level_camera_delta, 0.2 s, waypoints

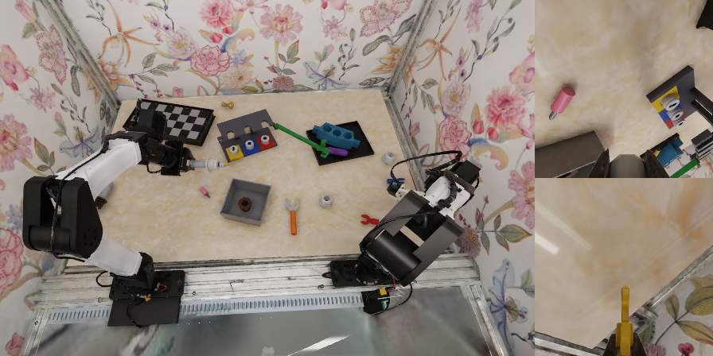R 428 768 343, 21 96 16, 65 -26 72, 10. L -256 719 505, 36 86 35, 10 -41 91, 27. Camera 834, -2 85 53, 100 3 0

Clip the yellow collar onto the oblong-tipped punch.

R499499500502501500490 L500500500500500500473
